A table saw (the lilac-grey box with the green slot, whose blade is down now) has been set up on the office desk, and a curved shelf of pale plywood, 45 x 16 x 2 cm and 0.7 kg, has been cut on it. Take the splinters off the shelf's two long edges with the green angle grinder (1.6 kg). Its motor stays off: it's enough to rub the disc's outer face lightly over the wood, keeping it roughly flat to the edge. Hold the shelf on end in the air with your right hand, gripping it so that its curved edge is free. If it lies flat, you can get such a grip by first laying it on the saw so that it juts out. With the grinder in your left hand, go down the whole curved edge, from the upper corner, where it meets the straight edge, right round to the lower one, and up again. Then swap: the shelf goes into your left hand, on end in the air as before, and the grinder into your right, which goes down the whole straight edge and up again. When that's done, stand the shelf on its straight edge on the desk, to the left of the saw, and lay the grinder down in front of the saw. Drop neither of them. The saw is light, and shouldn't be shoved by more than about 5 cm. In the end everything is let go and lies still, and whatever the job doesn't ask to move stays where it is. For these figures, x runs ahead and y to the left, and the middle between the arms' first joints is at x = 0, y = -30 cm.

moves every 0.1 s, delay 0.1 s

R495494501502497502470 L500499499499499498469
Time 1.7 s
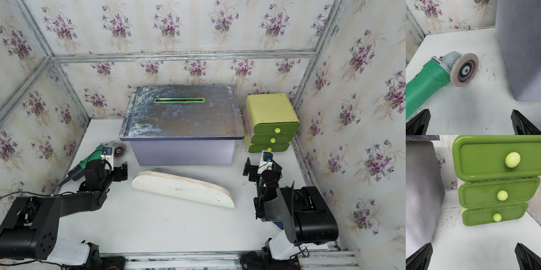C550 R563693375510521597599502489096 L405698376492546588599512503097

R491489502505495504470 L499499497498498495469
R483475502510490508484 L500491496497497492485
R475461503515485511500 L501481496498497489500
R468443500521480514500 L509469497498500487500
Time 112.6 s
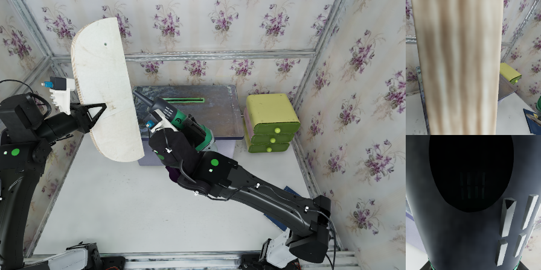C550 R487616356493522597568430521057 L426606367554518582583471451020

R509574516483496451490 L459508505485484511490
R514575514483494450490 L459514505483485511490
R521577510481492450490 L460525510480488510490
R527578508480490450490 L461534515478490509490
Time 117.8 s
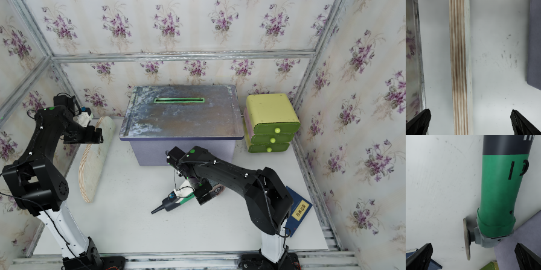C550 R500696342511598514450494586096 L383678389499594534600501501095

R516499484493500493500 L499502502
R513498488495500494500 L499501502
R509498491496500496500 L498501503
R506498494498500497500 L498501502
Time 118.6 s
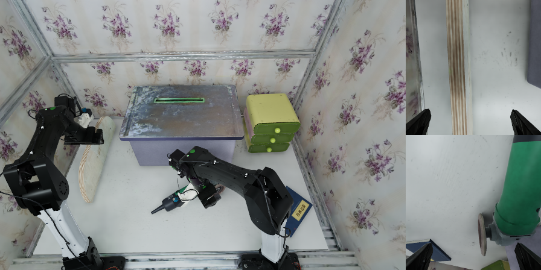C550 R505696338519598507450504586096 L383679389500595533600500501095

R498499500 L498498502
R498499500 L499498502
L499498502
hold
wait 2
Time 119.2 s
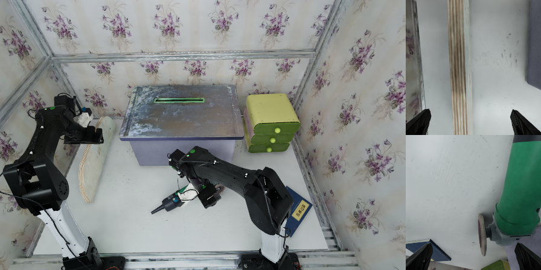C550 R505696338519598507450504586096 L383679390499594534600500501095

hold
hold
hold
hold
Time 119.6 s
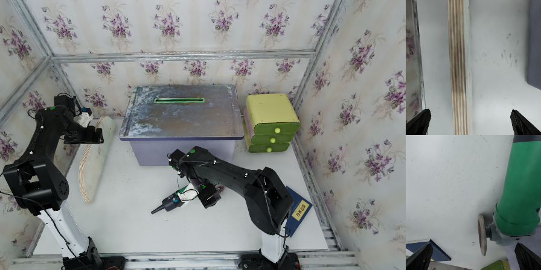C550 R505696338519598507450504586096 L383679390499594534600500501095

hold
hold
hold
hold
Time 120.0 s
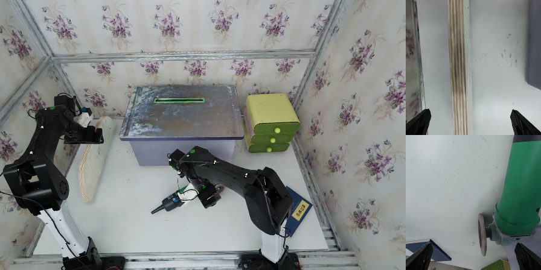C550 R505696338519598507450504586096 L383679390499594534600500501095

hold
hold
hold
hold
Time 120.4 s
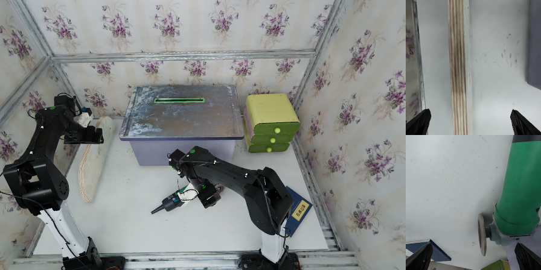C550 R505696338519598507450503587096 L383679390499594534600500501095

done
